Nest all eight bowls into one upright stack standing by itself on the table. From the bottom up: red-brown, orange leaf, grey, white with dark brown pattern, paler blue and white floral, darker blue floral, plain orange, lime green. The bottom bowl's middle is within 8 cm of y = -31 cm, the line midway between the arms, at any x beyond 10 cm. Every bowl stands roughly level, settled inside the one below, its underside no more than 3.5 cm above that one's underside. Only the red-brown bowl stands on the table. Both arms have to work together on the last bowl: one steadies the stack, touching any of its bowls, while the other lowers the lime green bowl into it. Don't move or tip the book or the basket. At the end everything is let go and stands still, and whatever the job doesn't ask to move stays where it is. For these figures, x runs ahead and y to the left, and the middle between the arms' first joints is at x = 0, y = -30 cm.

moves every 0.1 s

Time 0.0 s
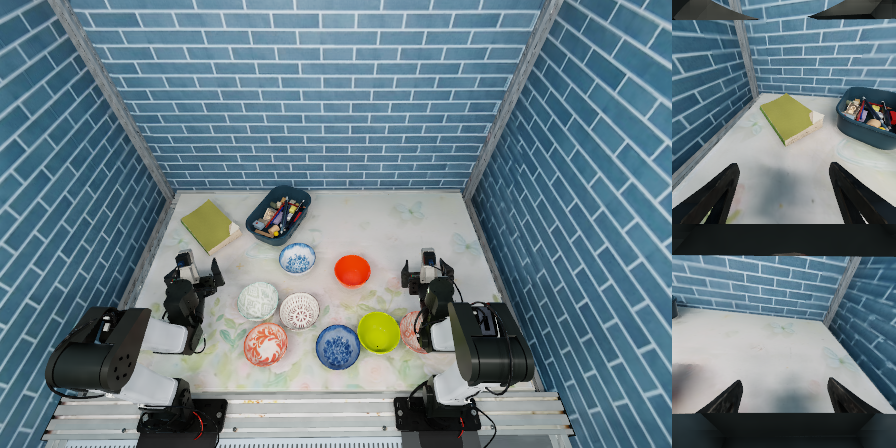C551 R563693372507518598599483496093 L398693368476518595597501524093

R501500494497500501500 L503500496498501500500
R502501488494500502500 L506500492497503499500
R505501472486499505489 L514500480493506498492
R508504458479498509489 L523501470490510497492
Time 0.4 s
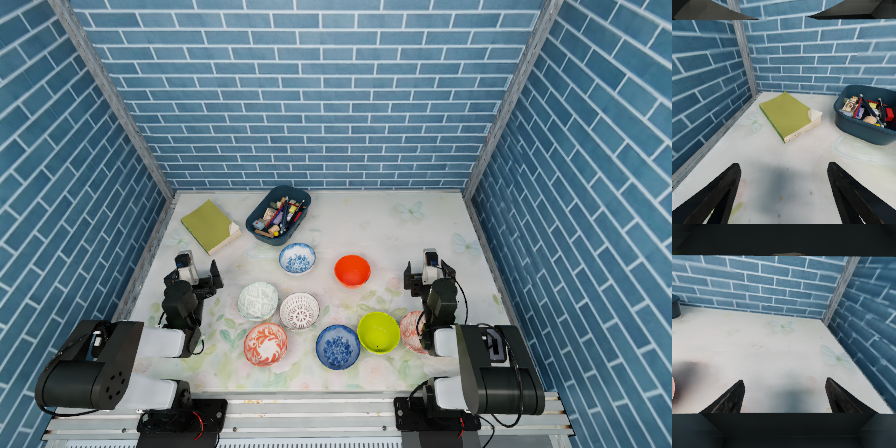C551 R564689367507521598599484496085 L400691365478520595598502522088

R510514444470497512484 L534506457483515496487
R507531435460495514489 L540515448476518495491
R503543430452494517484 L544527439469520495485
R501539425450493518489 L545539433463520496490
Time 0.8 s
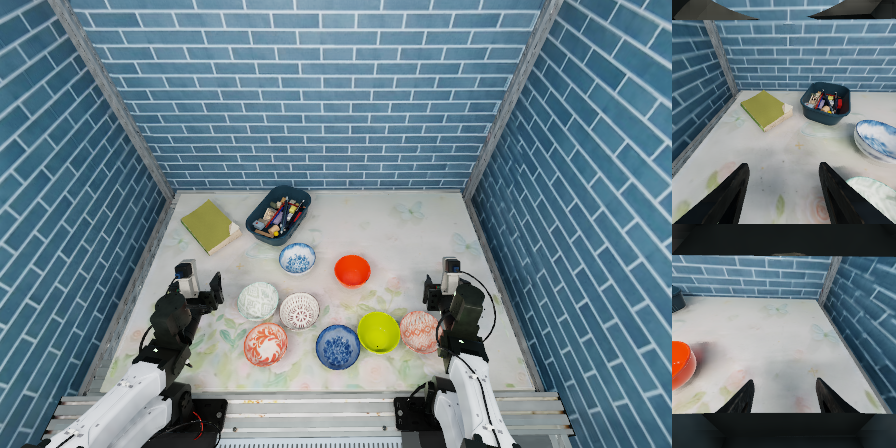C551 R571688352506542590600493497065 L413684351498528596600498503070

R499534418451492519484 L544541431460520497485
R494529414452490521489 L542537428460520498490
R487524417457489521486 L537532427462518499485
R480520424462487522491 L534526427465517499490
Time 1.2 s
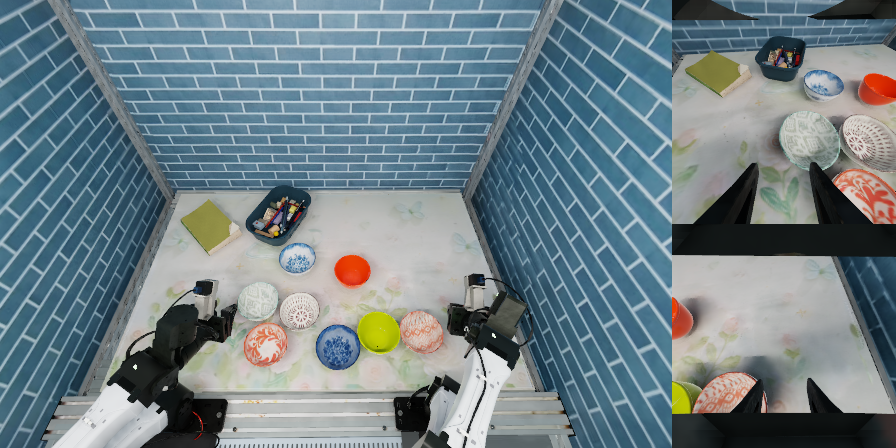C551 R578693330499576565600507493046 L430690331524556579597492476051

R476513440472486518492 L526520436470513499489
R476506456481487515500 L517513446476508499494
R478499474490489510500 L507508463483502500495
R481495487496491507500 L501505476488499500500
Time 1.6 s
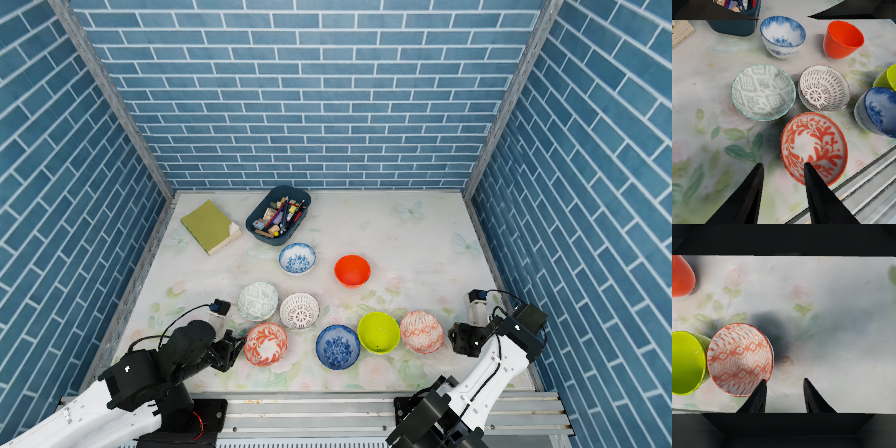C551 R575697318485588545598519497041 L439694314537572558591484462042

R487493495500494504500 L496502489493496501500
R490492498502496503500 L494499497497495500500
R492492500502497503500 L496496500500496500500
R492492500502498503500 L497495501501497500500
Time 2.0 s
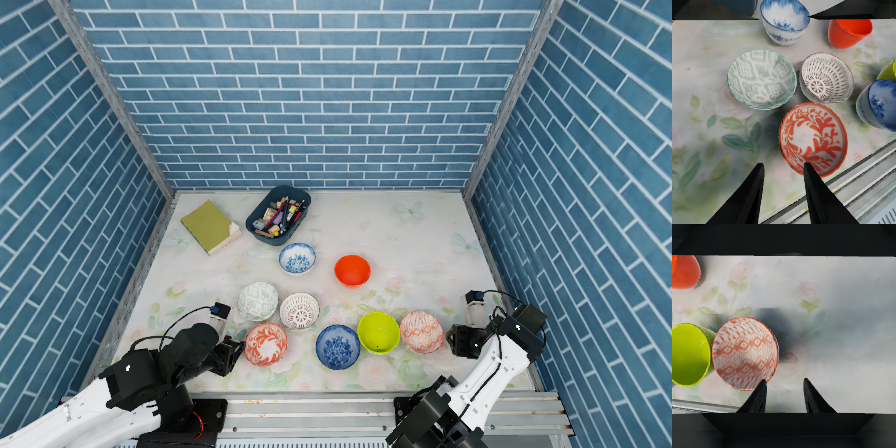C551 R574697317482588544598520500041 L438695312535575555592482465041

R494493501502499503500 L498494502
R496496500 L497494502
R498498500 L498495502
L499497501
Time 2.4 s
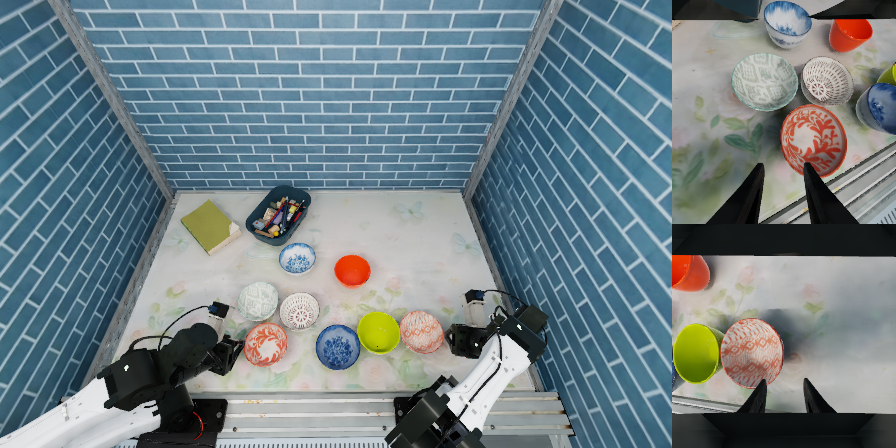C551 R572696317480587546598522501041 L438694313534575557593482467041

hold
hold
hold
hold
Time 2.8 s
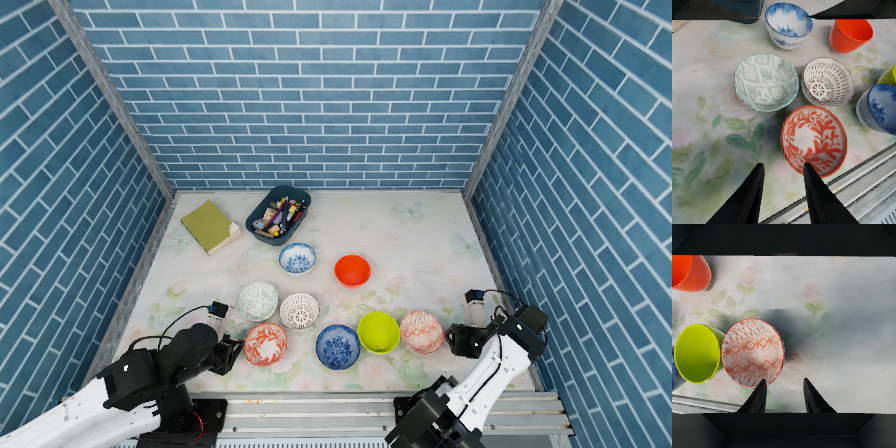C551 R572695317480587546598522501041 L438694313534575557593483467041

hold
R498502504
R496505508
R492514515
R490524520
R494534516498503500500
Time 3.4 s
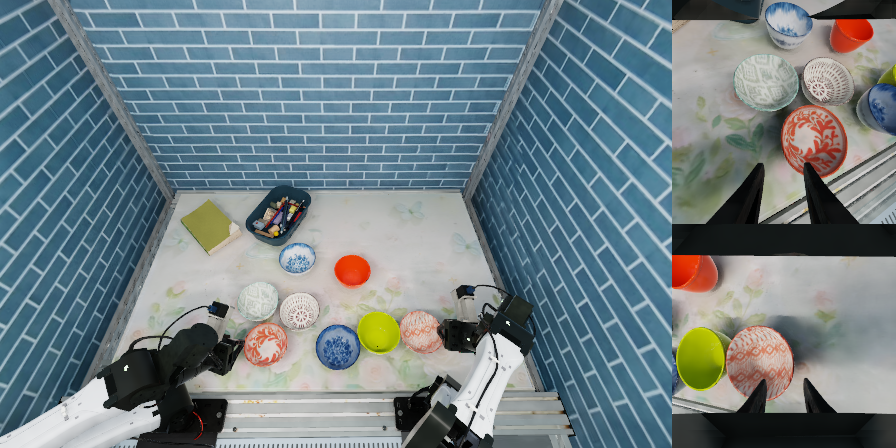C551 R569697321477586546597523506041 L438694313534575557593483467041

R500537512498506498500
R507531509499507497500
R507526508499505497500
R507517506500504497488
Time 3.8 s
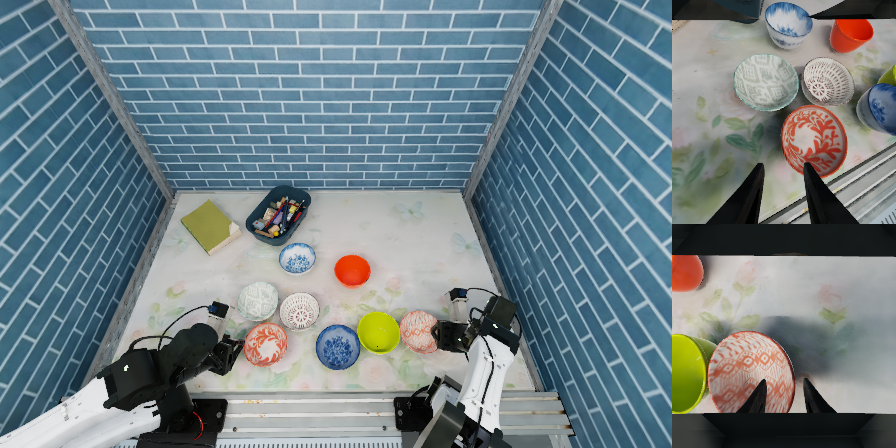C551 R568706323477586546597524503038 L438694313534575557593483467041

R506512504499503497488
R504509501499503497483
R503509499498502498489
R502509498498502498487
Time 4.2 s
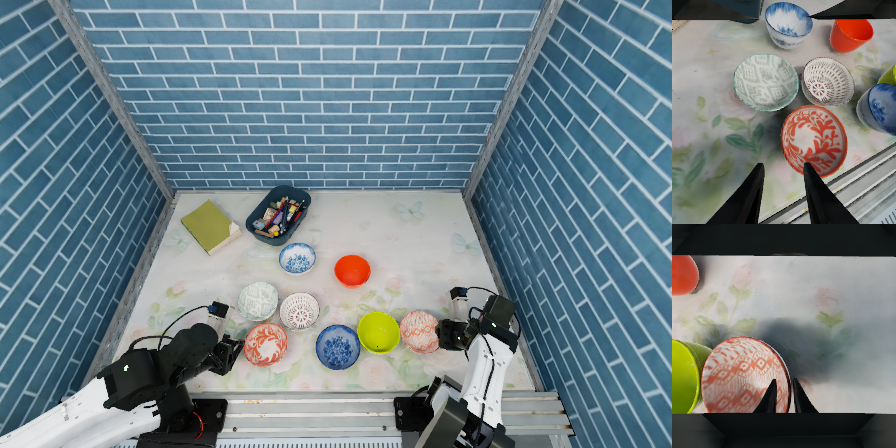C551 R568707325478586547597523503019 L438694313534575557593483467041

R502510497498502498492
R501508497498501499485
R502504499499501499488
R501502499499500499493
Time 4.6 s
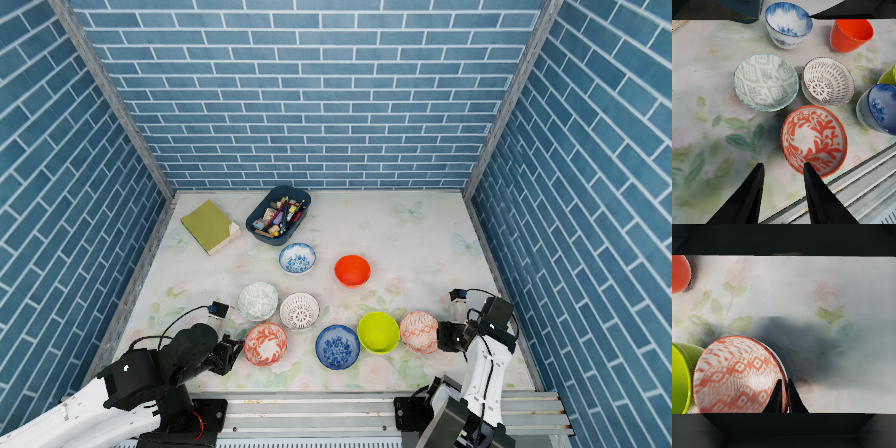C551 R568709324480587546597523500008 L438694313534575557593483467041

R501502499499500499493
R501502499499500499494
R501502499
R501502499
R501502499
R501502499
R501502499
R501502499
R501502499
R501502499
R501502499
R501502499
R501496499
R501490499
R501473499
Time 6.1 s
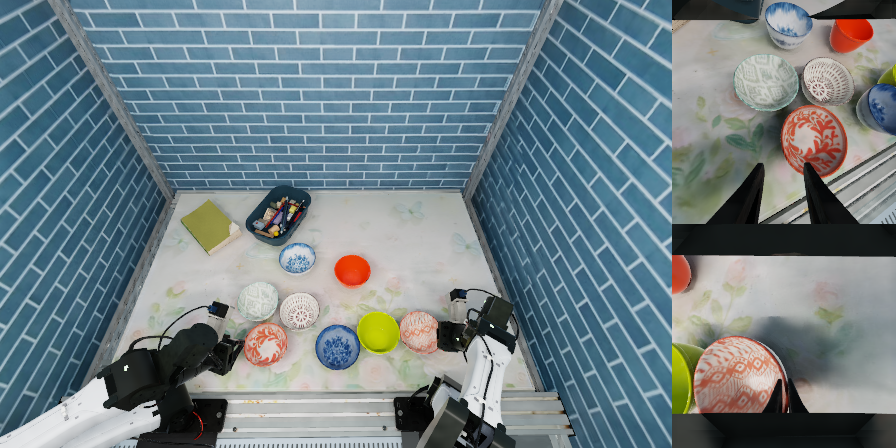C551 R569708324480587545597523500007 L438694313534575557593483467041

R501456499
R497435505
R490424509
R474431522501499503494
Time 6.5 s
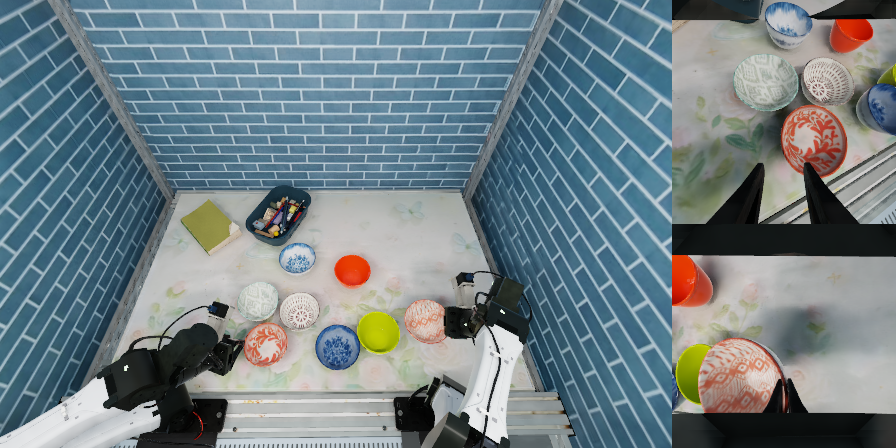C551 R569690328484587546599517503007 L438694313534575557593483467041

R461445533499501505494
R452469545497503506494
R453482555497508505494
R457488564501511503494
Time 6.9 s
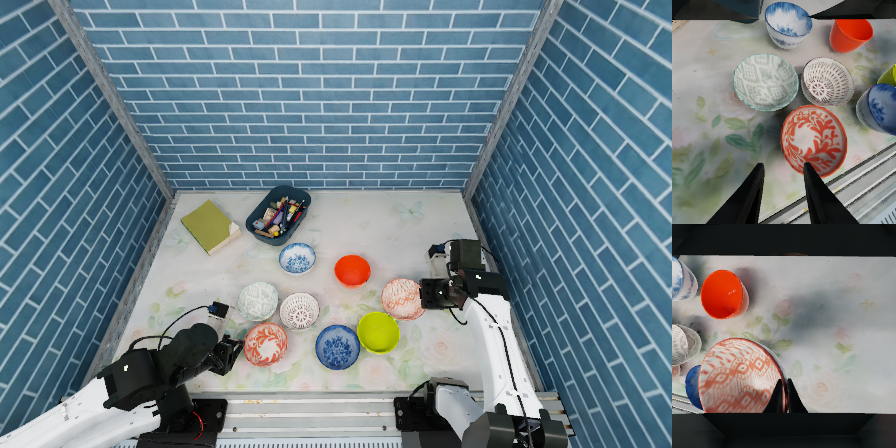C551 R553684339479591537598519509007 L438694313534575557593483467041

R458485573505512502494
R458478579509511503494
R455476582510510504494
R454478580510509504494
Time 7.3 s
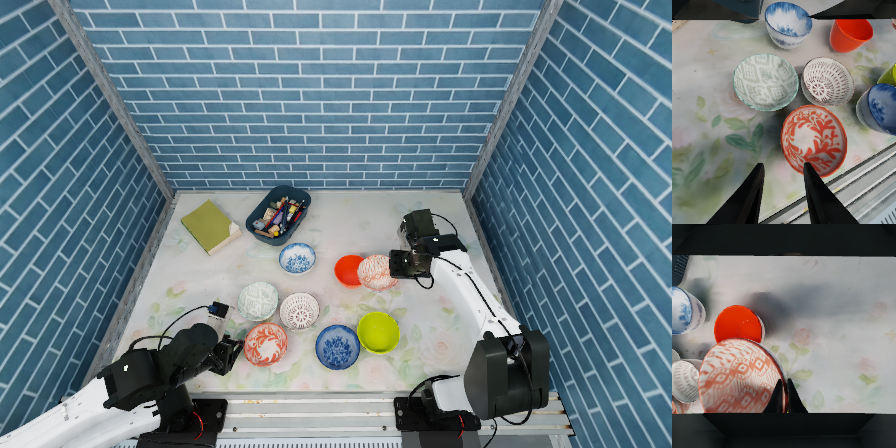C551 R540684357482592536598517505007 L438694313534575557593483467041

R453480577509507504494
R455483571509506504494
R458485566508505504494
R463487557507504504494
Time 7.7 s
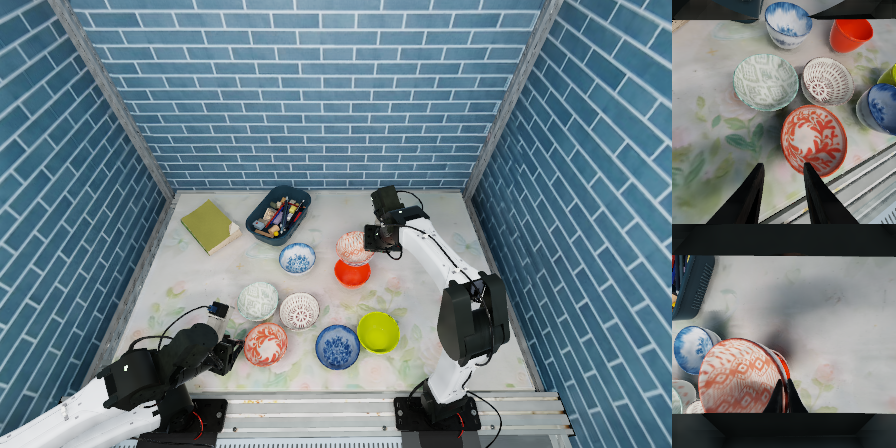C551 R526685378483591539599517503007 L438694313534575557593483467041

R467488551506504504494
R471489545506503504494
R473491540505503503494
R475492536504502503494
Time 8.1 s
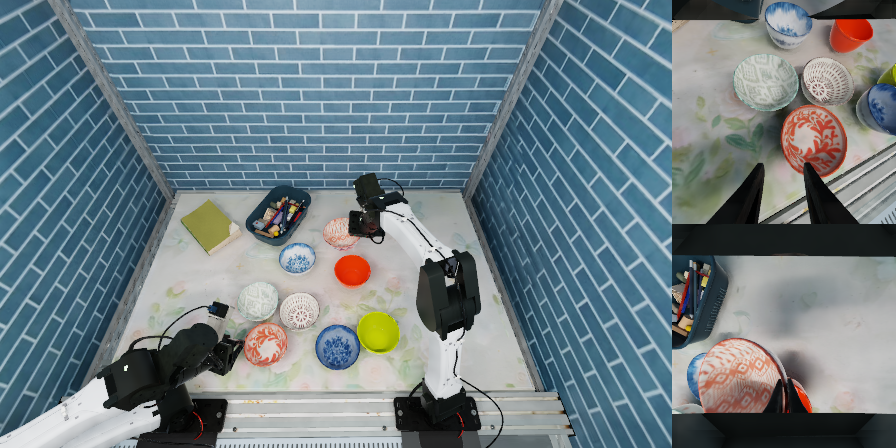C551 R516686392483589541598518502007 L438694313534575557593483467041

R476493533503502503494
R481492528503502503494
R484491523503502503494
R491490515503502502494
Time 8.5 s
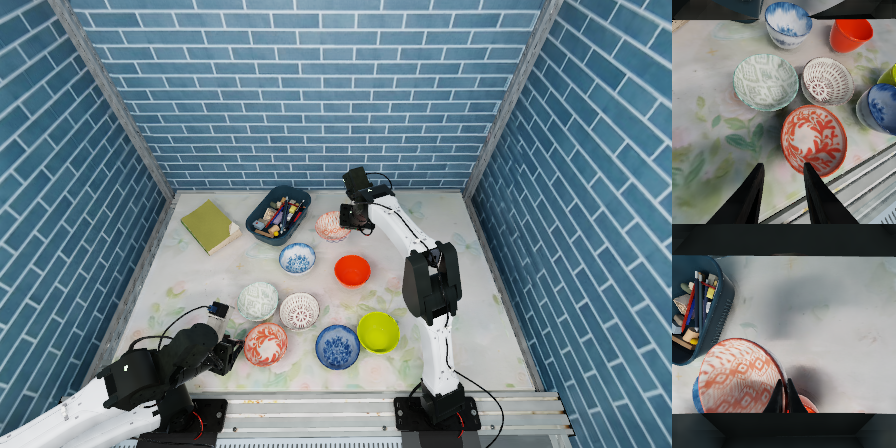C551 R510688400483589542598518502007 L438694313534575557593483467041

R494488510503501502494
R496488507503501502494
R497487507503501503494
R496487508503501503494
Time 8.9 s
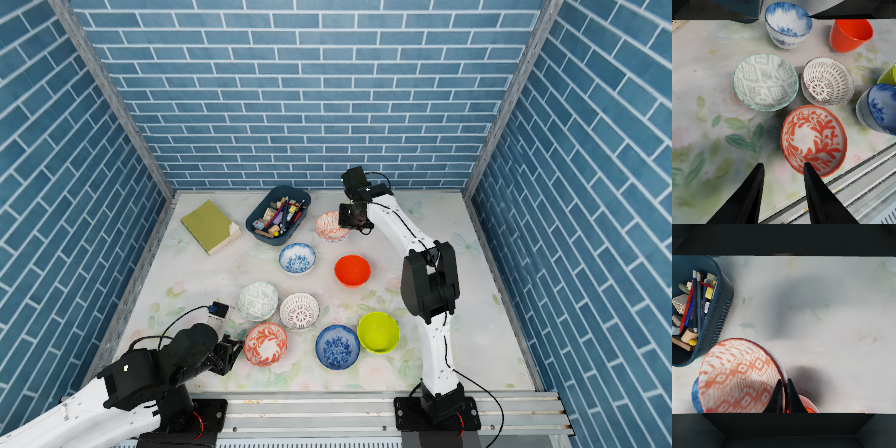C551 R509688401484590541598517501007 L438694313534575557593483467041

R496487508503501503494
R496488508503501503494
R498493504502501502494
R499499502
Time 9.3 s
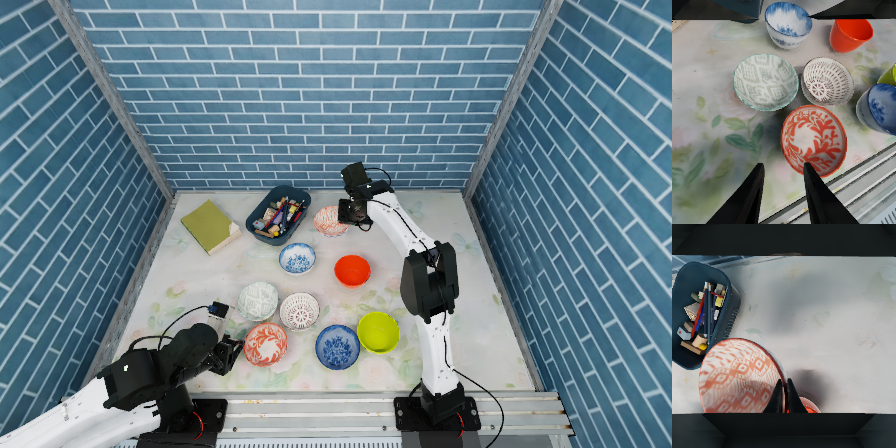C551 R509685402482588544598519501007 L438694313534575557593483467041

hold
hold
R501507501 L502502505
R502512502500500501494 L504503509
